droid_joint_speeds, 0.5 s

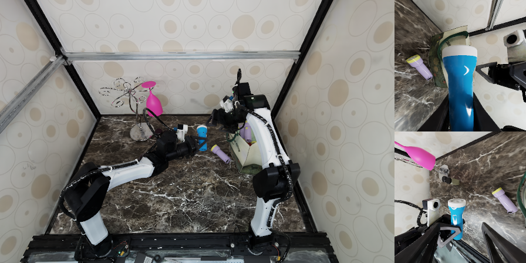R joints 10 109 122 -78 -32 18, 402 -147 287, 28 58 -77, 6 -81 -59, 74. L joints -44 103 65 28 18 -74, 360 -100 227, 47 -86 -18, -11 -26 96, 33. Camera -120 -59 878, 64 -2 -77, -1 -100 1

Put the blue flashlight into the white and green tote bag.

[0.10, -0.01, -0.19, 0.27, 0.00, 0.12, 0.21, 0.00, 0.01, -0.01, 0.03, -0.02, -0.02, 0.81]
